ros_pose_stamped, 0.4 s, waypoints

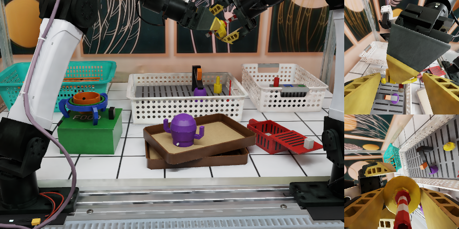R 421 -117 261, 36 74 -57, -19 -54 -82, 61. L 421 -97 267, 7 -92 -39, -99 -11 9, 77. Camera -572 51 403, 93 -4 -37, -4 -100 0
right_pose: {position: {x: 0.4214, y: -0.1167, z: 0.2607}, orientation: {x: -0.869, y: 0.169, z: -0.120, w: 0.450}}
right_gripper: {position: 0.0614}
left_pose: {position: {x: 0.4210, y: -0.0973, z: 0.2669}, orientation: {x: 0.638, y: -0.538, z: 0.386, w: 0.393}}
left_gripper: {position: 0.0773}

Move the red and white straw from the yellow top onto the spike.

right_pose: {position: {x: 0.4214, y: -0.1166, z: 0.2607}, orientation: {x: -0.869, y: 0.173, z: -0.119, w: 0.448}}
right_gripper: {position: 0.0489}
left_pose: {position: {x: 0.4224, y: -0.1114, z: 0.2569}, orientation: {x: 0.641, y: -0.541, z: 0.384, w: 0.385}}
left_gripper: {position: 0.0779}
